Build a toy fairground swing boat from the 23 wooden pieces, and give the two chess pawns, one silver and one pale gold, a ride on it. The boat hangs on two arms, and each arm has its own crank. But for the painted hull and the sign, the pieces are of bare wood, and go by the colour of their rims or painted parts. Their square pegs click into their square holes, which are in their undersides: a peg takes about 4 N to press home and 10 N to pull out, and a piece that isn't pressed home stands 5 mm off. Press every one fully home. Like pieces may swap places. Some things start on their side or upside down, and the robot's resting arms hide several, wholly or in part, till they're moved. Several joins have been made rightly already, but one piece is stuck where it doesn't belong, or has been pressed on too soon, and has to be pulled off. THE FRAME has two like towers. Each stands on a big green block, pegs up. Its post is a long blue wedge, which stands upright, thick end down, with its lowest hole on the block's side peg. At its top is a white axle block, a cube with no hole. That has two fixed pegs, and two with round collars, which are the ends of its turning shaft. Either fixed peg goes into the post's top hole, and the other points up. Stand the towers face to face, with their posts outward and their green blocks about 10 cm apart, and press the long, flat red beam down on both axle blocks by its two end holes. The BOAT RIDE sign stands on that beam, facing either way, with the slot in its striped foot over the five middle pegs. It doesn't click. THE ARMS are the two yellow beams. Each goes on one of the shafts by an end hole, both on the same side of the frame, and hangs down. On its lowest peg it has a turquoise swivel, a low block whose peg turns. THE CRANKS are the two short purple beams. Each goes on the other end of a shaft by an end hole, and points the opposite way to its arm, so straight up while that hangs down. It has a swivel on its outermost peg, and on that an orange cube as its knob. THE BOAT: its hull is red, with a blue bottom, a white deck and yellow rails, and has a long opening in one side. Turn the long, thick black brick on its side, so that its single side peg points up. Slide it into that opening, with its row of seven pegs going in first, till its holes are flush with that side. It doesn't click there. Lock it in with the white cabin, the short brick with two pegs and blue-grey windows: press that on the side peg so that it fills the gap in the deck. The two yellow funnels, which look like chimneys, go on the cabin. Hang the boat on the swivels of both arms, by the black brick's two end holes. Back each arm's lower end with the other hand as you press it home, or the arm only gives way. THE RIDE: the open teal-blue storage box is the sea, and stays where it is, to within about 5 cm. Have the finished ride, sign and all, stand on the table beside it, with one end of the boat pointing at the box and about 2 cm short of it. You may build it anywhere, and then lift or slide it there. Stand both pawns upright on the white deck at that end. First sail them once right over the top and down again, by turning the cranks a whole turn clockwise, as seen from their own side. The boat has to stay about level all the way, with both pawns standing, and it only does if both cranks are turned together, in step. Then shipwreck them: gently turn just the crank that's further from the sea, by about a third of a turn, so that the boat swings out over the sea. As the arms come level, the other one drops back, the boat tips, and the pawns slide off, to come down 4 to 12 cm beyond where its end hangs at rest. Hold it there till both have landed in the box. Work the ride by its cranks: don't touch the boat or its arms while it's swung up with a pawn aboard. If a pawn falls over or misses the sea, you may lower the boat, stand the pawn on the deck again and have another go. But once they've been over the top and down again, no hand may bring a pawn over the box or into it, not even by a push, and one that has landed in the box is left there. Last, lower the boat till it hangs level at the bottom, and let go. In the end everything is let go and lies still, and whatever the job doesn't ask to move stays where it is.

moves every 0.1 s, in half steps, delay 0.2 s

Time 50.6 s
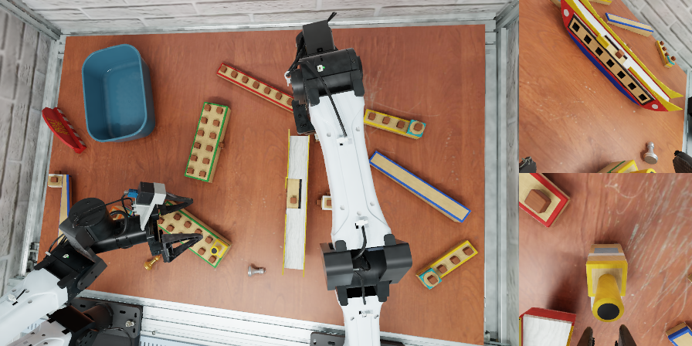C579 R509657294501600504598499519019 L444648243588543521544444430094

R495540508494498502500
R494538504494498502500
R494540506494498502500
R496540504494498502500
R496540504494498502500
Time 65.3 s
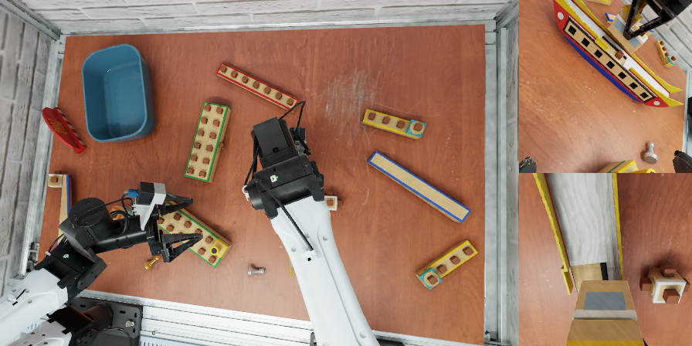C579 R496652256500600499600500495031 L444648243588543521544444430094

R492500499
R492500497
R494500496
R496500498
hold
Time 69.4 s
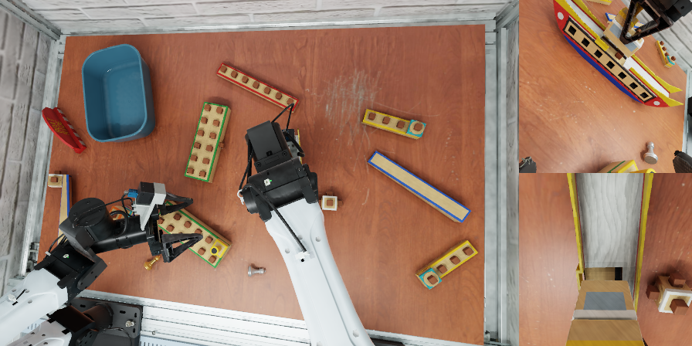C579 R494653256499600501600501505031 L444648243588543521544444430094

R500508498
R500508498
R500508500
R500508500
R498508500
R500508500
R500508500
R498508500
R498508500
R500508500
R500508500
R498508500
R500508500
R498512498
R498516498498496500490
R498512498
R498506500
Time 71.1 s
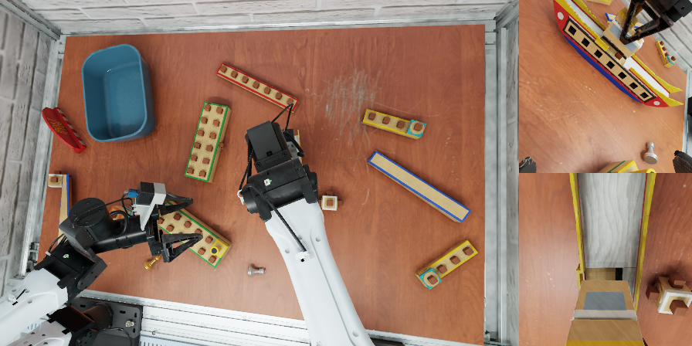C579 R494654256499600501600501506031 L444648243588543521544444430094

R498502502
R498502502498496500490
R498504502
R498504502
R498504502
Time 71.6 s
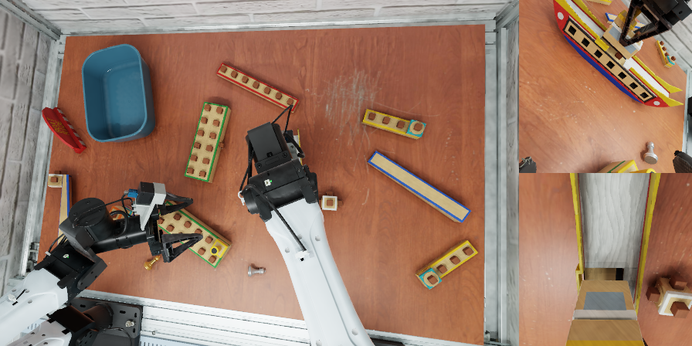C579 R494654256499600500600501508031 L444648243588543521544444430094

R498504502
R498504502
R498504502
R498504502
R498502502
hold
R498498504
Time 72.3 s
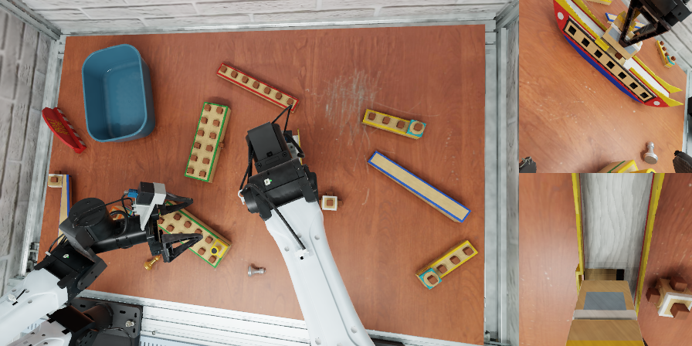C579 R494655256499600500600501509031 L444648243588543521544444430094

R498496504
R498496504
R498496504
R498498504
R498498504
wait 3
R500500500
R500502496
R500502496
R500504496
R502504494
R502506494
R502506494
R502508494
R502510494
R502510494
R501514492
R501516492
R503518490
R503520490
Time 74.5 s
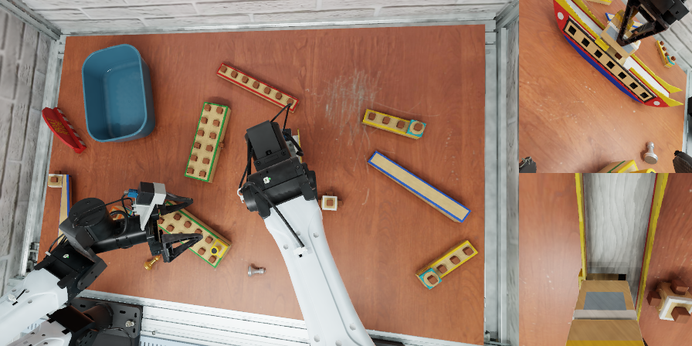C579 R494655257499600501600501509031 L444648243588543521544444430094

R503516490
R503512492
R503512492
R503512492
R503512492
R503512492
R503512492
R503512492
R503510492
R503510492
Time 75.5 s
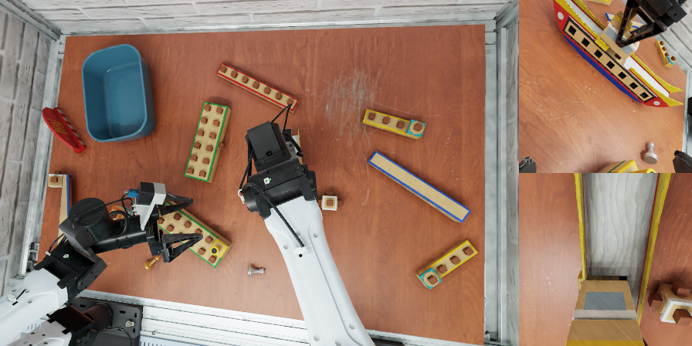C579 R494655257499600501600501509031 L444648243588543521544444430094

R503500492
R503490492
R503486492
R501480492
R502478496
R502474496
R500474498
R498474502
R498476502
R498476502
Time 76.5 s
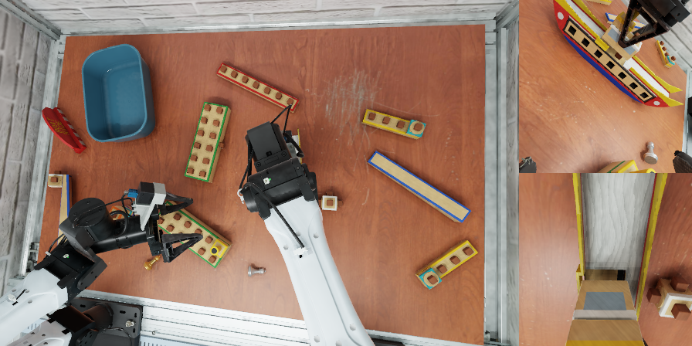C579 R494655256500600499600500509031 L444648243588543521544444430094

R498476504
R498476504
R496478504
R498478504
R498478504
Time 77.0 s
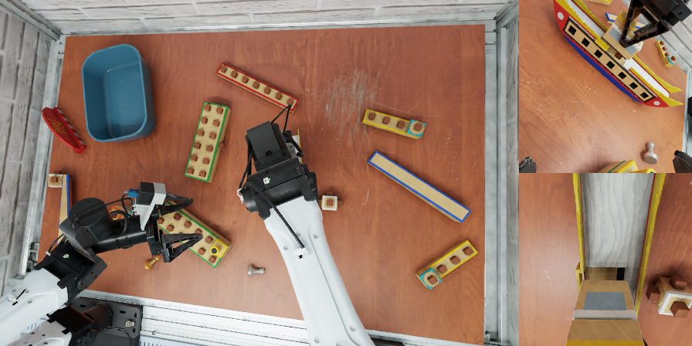C579 R494655256500600499600500509031 L444648243588543521544444430094

R498478504
R498478504
R498478504
R498482504
R498486502
R500490500
R500490500
R498492502
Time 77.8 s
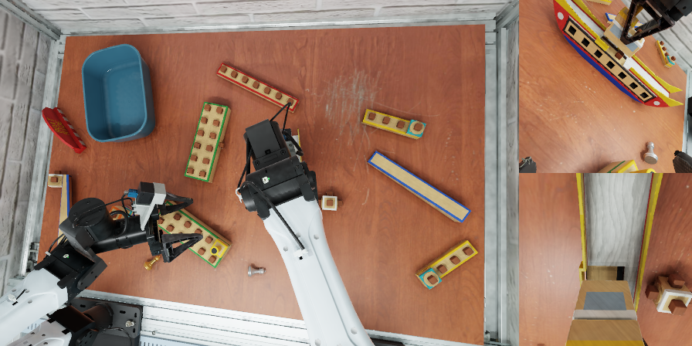C579 R494653256500600499600500509031 L444648243588543521544444430094

R498492502
R498492502
R498492502
R498492502
R498494502
R500494500
R500494500
R500494500
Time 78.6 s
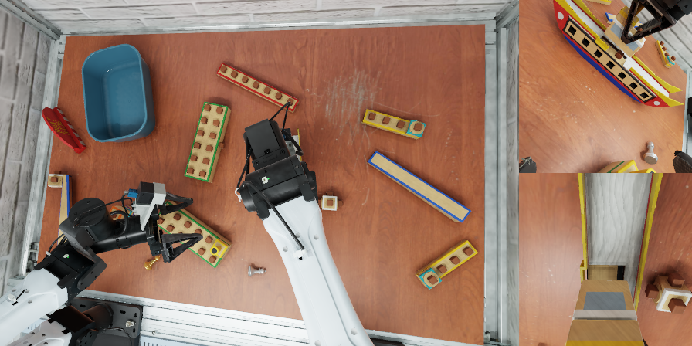C579 R494653256500600500600500509031 L444648243588543521544444430094

R500494500
R500494500
R500494500
R500494500
R500498500
R500500500
R500504500
R500508500
R502510498
R502512496
R502514496
R502514496
R502514496
R502514496
R502512496
R502510498
R502510498
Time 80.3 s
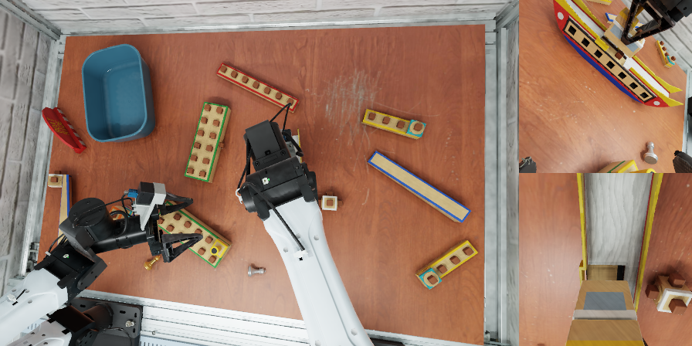C579 R494653256500600500600500509031 L444648243588543521544444430094

R502510498
R502510498
R502510498
R502508498
R502506498
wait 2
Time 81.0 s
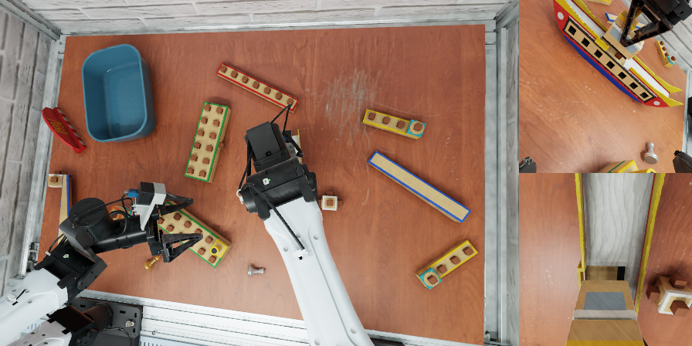C579 R494654256500600499600500509031 L444648243588543521544444430094

hold
hold
R500498500
R500500502
R498502502
hold
hold
R498502502
R498502502
R498502502
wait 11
R500504500
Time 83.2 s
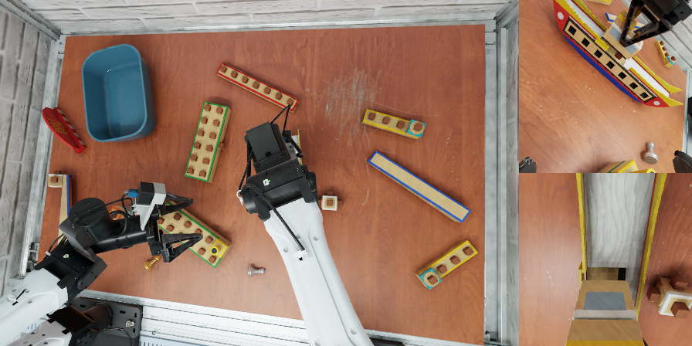C579 R494654256499600500600501509031 L444648243588543521544444430094

R500504500
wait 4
R502502500
R502504498
R502504498
R502506498
R502508498
R502508498
R502510498
R502510496
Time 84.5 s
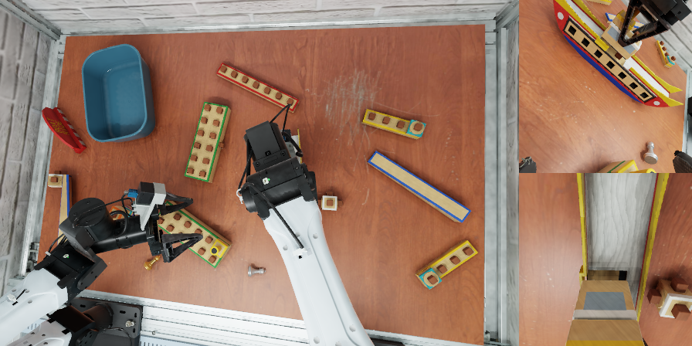C579 R494654256499600500600501509031 L444648243588543521544444430094

R502512496
R504512496
R504514494
R503518492
R503520492
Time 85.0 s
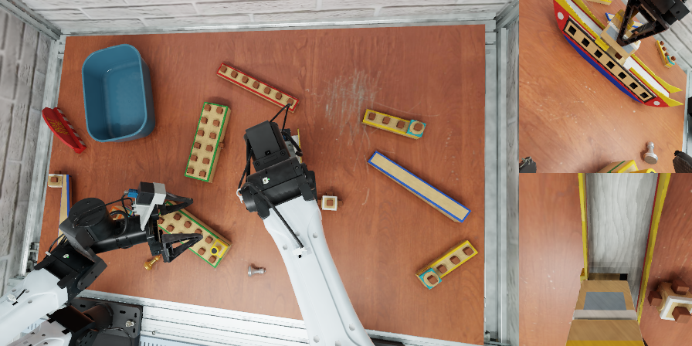C579 R493655257499600501600501509031 L444648243588543521544444430094

R505522490
R505518490
R505514490
R505512490
R505512490
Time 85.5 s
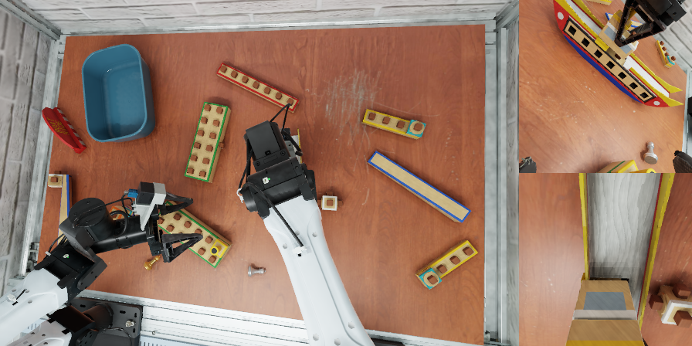C579 R493655257499600502600501509031 L444648243588543521544444430094

R505512490
R505512490
R505510490
R505510490
R505510490
R505510490
R505500490
R505490490
R505484490
R503480492
R504476494
R504474494
R502474498
R500476502
R498476504
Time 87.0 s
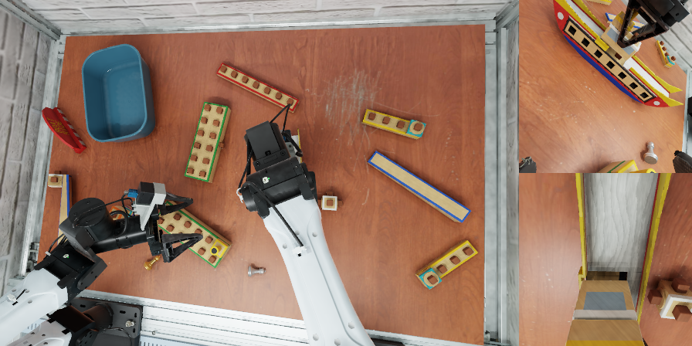C579 R494655256500600499600500509031 L444648243588543521544444430094

R498476504
R498476504
R498478504
R498478506
R498478506
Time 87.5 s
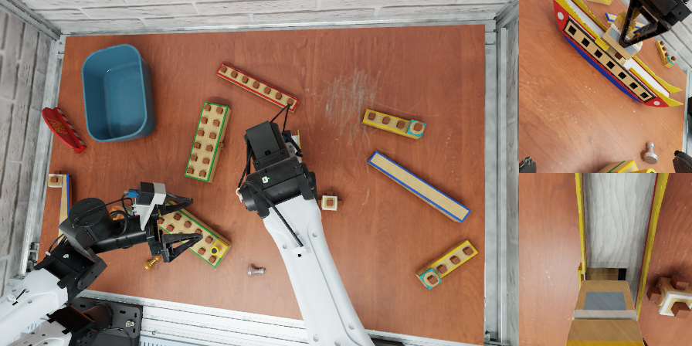C579 R494655256500600499600500509031 L444648243588543521544444430094

R498478506
R498478506
R498478506
R498478506
R498480504
R498480504
R498482504
R500484504
R498484504
R498484504
R498484504
R500484504
R500484504
R500486502
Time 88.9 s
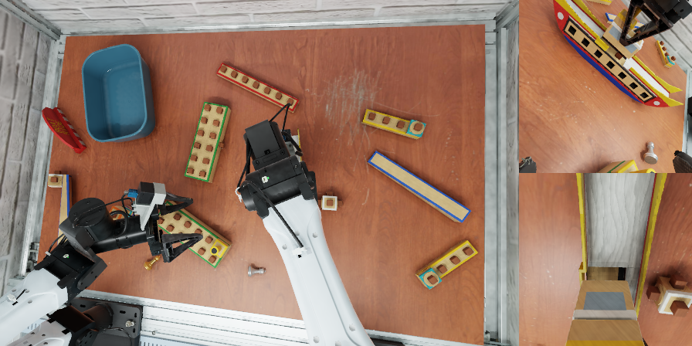C579 R494654256500600499600500509031 L444648243588543521544444430094

R500488502
R500488502
R500488502
R500488502
R500488502
R500488502
R500488502
R500490502
R500492502
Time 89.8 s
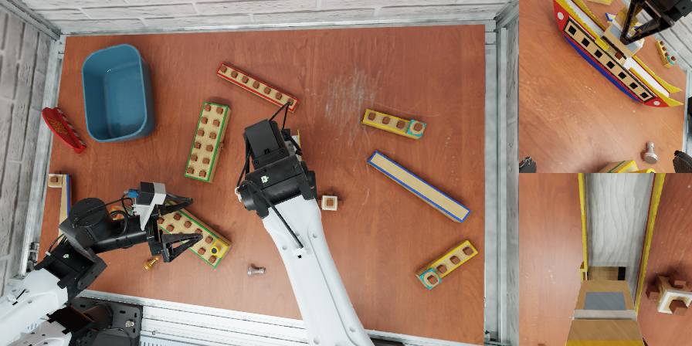C579 R494653256500600499600500509031 L444648243588543521544444430094

R500492502
R500492502
R500494500
R502498500
R502500498
R502504498
R502506498
R504508496
R504508494
R504510494
R504508496
R502508496
R502508498
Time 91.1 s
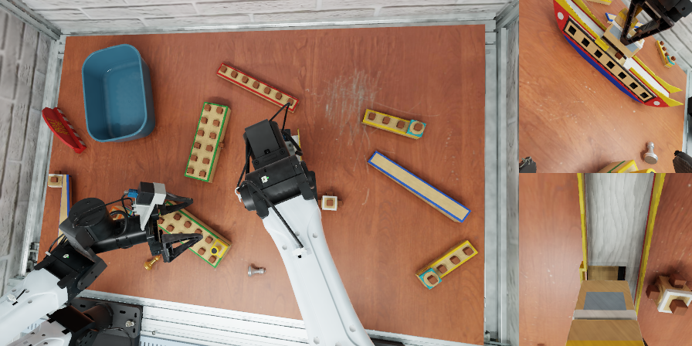C579 R494653256500600499600500509031 L444648243588543521544444430094

R504506496
R504506496
R504506496
R504506496
R504506496
R504506496
R504506496
R502504496
hold
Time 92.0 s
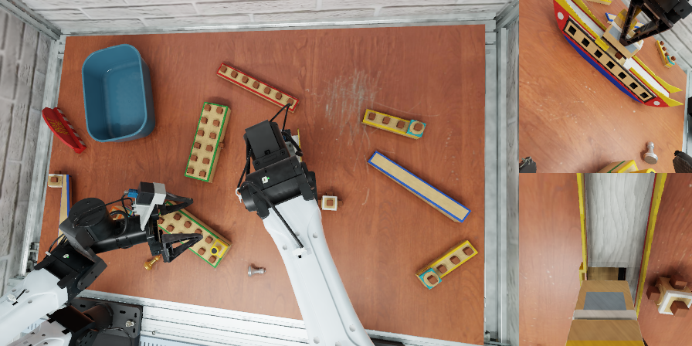C579 R494654256500600499600500509031 L444648243588543521544444430094

hold
hold
hold
hold
R500500502
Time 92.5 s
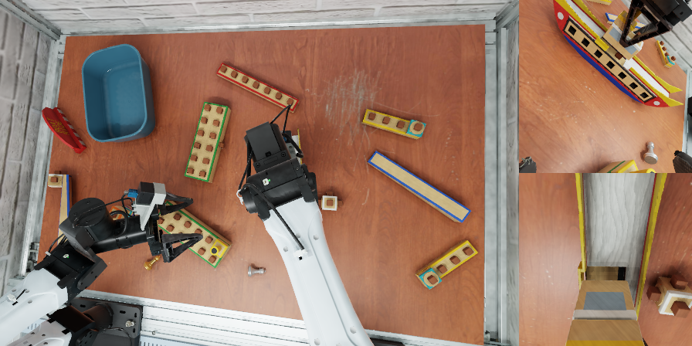C579 R494654256500600499600501509031 L444648243588543521544444430094

R500502502
hold
R500502504
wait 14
R500504502
R502508500
R502508500
R500510498
R500510498
R500512498
R502512498
R502514496
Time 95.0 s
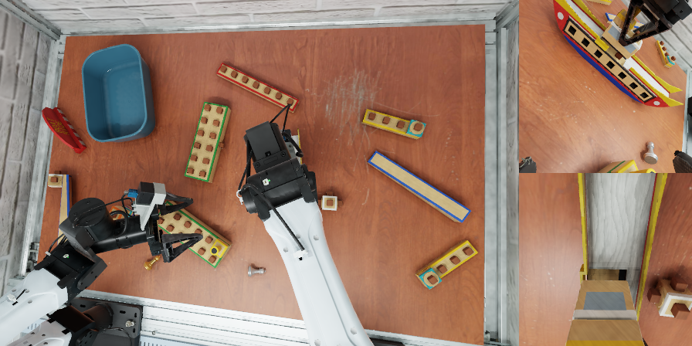C579 R494654256499600501600501509031 L444648243588543521544444430094

R502514496
R502516494
R502520494
R503522492
R503524492
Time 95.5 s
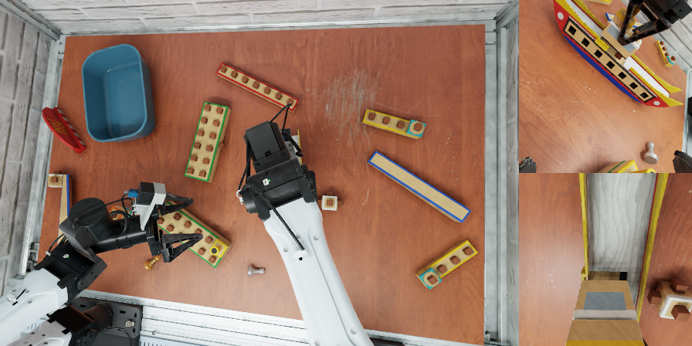C579 R493654257499600502600501509031 L444648243588543521544444430094

R505526490
R505524488494500498490
R505520488494500498490
R503518488494500496490
R503518488494500496490
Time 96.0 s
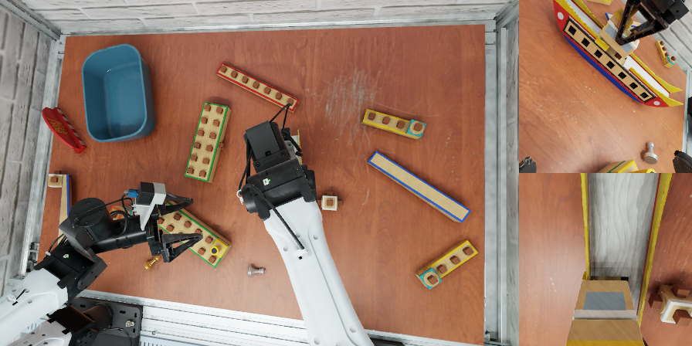C579 R493655258498600502600501509031 L444648243588543521544444430094

R503518488494500496490
R505516488
R505516488
R505514488
R505514488
R505514488
R505514488
R505514488
R503512492
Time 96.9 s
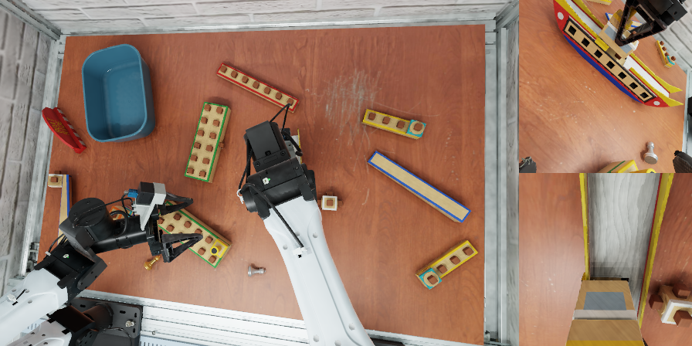C579 R493655257499600502600501509031 L444648243588543521544444430094

R503510492
R503510492
R503510492
R503510492
R503510492
R503500492
R503490492
R503484492
R502478496
R502476496
R502474498
R500474504
R497474508
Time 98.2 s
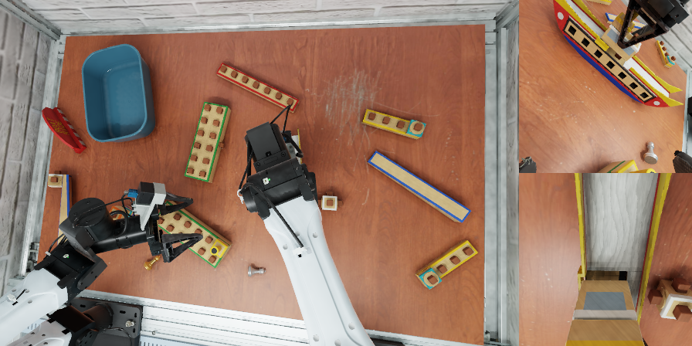C579 R494655256500600499600500509031 L444648243588543521544444430094

R497476508
R497476510
R497476510506500504490
R497476510506500504490
R495478510506500504490
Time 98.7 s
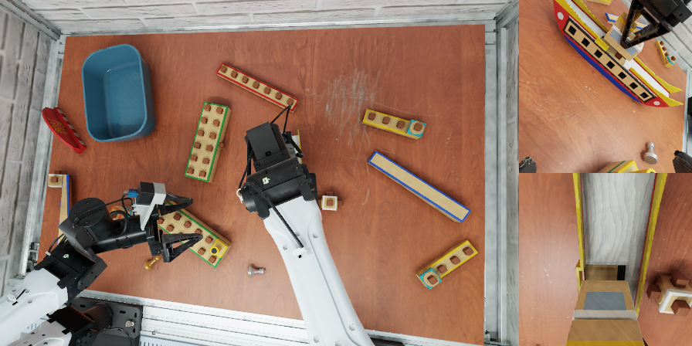C579 R494655255500600498600500509031 L444648243588543521544444430094

R495478510506500502490
R495478510506500502490
R497478510506500502490
R497478510506500504490
R497478510506500504490
R497478510506500504490
R497478510506500502490
R495478510506500502490
R495478510506500502490
R497478510506500504490
R497478510506500504490
R497478510506500504490
R495478510506500502490
R497478510506500502490
R497478510506500502490
R497478510506500504490
R497478510506500504490
R495478510506500504490
R495478510506500502490
R495478510506500502490
R497478510506500502490
R497478510506500504490
R497480510506500504490
R497484508
R497486508
R496488506
R496490504
R496492504
R496492504
R496492506
R498490506
R498490506504500502490
R497488508
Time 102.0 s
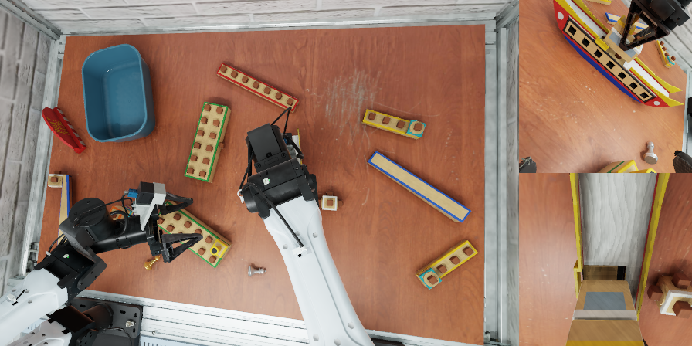C579 R494656255500600498600500509031 L444648243588543521544444430094

R496488506
R496488506
R497488508
R497488508
R496488506
R498488506
R497488508
R496488506
R496488506
R497488508
R497488508
R496488506
R498488506
R499488508
R496488506
R496488506
R496488506
R496488506
R496488506
R496488506
R499488508
R498488506
R498488506
R498490506
R497484510
R493480514
R495484512
R496494506
hold
R500502498
R500502496
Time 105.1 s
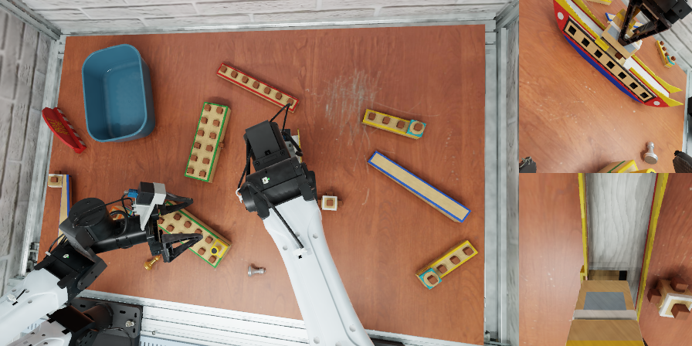C579 R494654256499600500600501509031 L444648243588543521544444430094

R502502496
R502502496
R502502496
R502502496
R502502496
R502502496
R502502496
R500502496
R500502496
hold
R500504498
R500504498
R500504496
R500504498
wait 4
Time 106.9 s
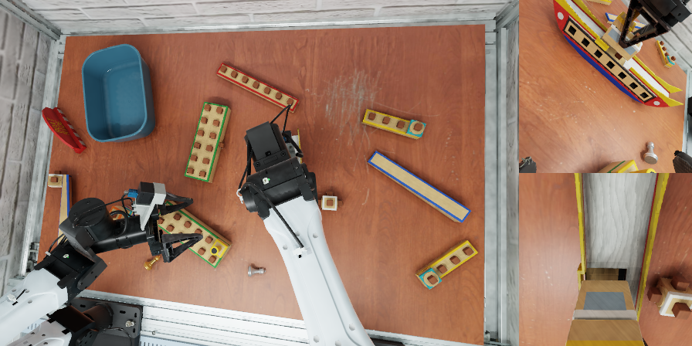C579 R494655256500600499600500509031 L444648243588543521544444430094

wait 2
R498502500
R498502502
R498502500
R498502502
hold
R500504500
R500504500
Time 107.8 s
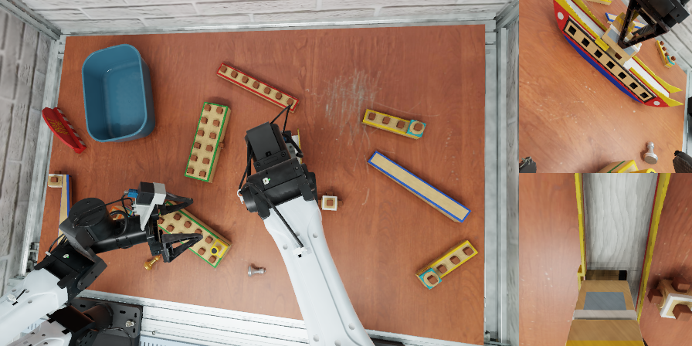C579 R494655256500600499600501509031 L444648243588543521544444430094

R500506500
R500506500
R500510500
R500510500
R500510498
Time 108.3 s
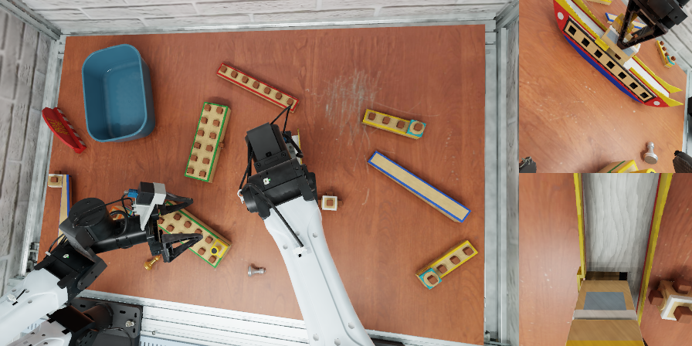C579 R494656256499600500600501509031 L444648243588543521544444430094

R500504498
R500502500
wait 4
R502512496498500498490
R504522494494500496490
R505534490492500497490
R505544486490500495490
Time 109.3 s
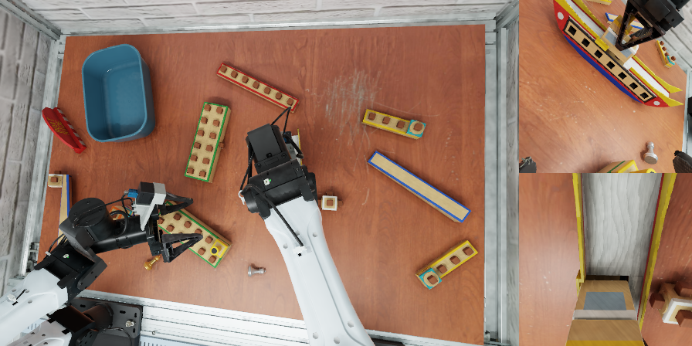C579 R494657256499600500600501509031 L444648243588543521544444430094

R507548484488500495490
R507552482488500495490
R507546484486500493490
R505546486485500491490
R507546484486500495490
